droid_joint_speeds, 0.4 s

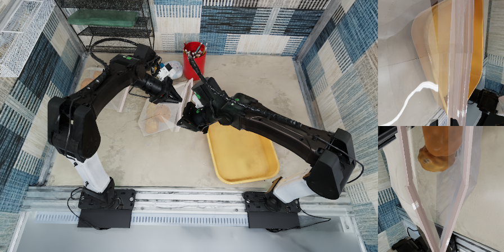R joints 48 88 72 -35 -19 69, 229 38 193, 13 66 -74, -19 -72 -67, 7. L joints -20 104 88 -56 49 -20, 327 54 194, -7 -78 -63, -10 -62 78, 7. Camera -108 20 832, 46 -1 -89, 1 -100 2

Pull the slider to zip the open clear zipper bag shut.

[0.02, -0.01, 0.00, -0.02, 0.03, 0.01, 1.00, -0.01, 0.00, -0.01, 0.02, 0.00, -0.01, 1.00]
